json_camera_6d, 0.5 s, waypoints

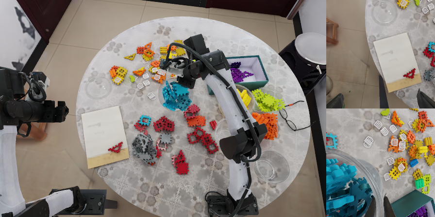R 66 -122 823, -34 5 94, 27 -95 15, 8. L -368 7 672, 0 -1 100, 100 2 0, 92. Camera 927, 2 -44 -90
{"right": {"position": [0.066, -0.122, 0.823], "rotation": [-0.901, -0.301, -0.312, 0.265, -0.952, 0.152], "gripper": 0.008}, "left": {"position": [-0.368, 0.007, 0.672], "rotation": [0.015, -1.000, -0.009, 1.000, 0.015, -0.003], "gripper": 0.092}}

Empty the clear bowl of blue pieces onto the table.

{"right": {"position": [0.060, -0.121, 0.835], "rotation": [-0.891, -0.331, -0.311, 0.282, -0.940, 0.193], "gripper": 0.000}, "left": {"position": [-0.368, 0.007, 0.672], "rotation": [0.016, -1.000, -0.011, 1.000, 0.016, -0.003], "gripper": 0.092}}
